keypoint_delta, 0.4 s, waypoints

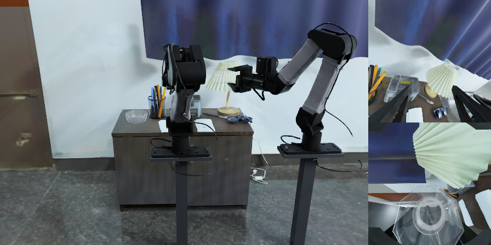R 193 296 1339, -60 2 80, 1 100 -2, 60. L 6 258 1347, 30 -2 96, 82 -50 -26, 80. Camera 691, 0 35 94, 100 1 0

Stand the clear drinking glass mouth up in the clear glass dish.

R500500500500511500500488500 L536513467512502496550583472
